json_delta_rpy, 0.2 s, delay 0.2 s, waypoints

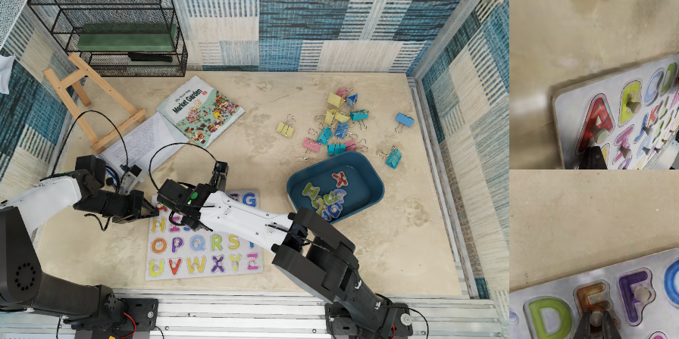R 278 66 22, 42 -8 -91, -19 -98 0, 8. L 249 244 18, 3 -64 -77, 6 -77 64, 0. Camera 47 -41 791, 40 2 -92, 2 -100 -1

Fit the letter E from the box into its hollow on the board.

{"right": {"position": {"x": 0.1, "y": -0.5, "z": 1.3}, "rotation": {"roll": -0.3, "pitch": -0.4, "yaw": -0.3}, "grip": 0.30}, "left": {"position": {"x": -6.5, "y": 7.5, "z": -12.6}, "rotation": {"roll": 3.7, "pitch": 1.7, "yaw": -0.1}}}
